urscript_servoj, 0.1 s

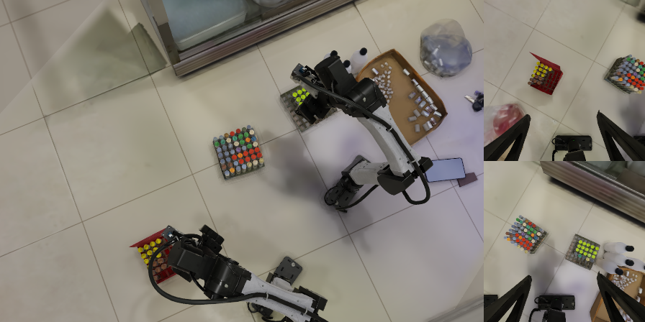R joints -14 76 98 -85 -6 -12, 267 -261 308, 47 1 -88, 0 -100 -1, 92. L joints 13 77 98 -83 6 12, 278 260 306, 47 0 -88, 0 -100 0, 92. Camera 179 174 1436, 11 -16 -98, -80 -60 0
servoj([-0.2373, 1.3338, 1.7138, -1.4870, -0.1058, -0.2030]) # right
rq_move(0) # right
servoj([0.2219, 1.3520, 1.7111, -1.4568, 0.1049, 0.2013]) # left
rq_move(0) # left

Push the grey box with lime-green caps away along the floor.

servoj([-0.2536, 1.3001, 1.6388, -1.4545, -0.1068, -0.2043]) # right
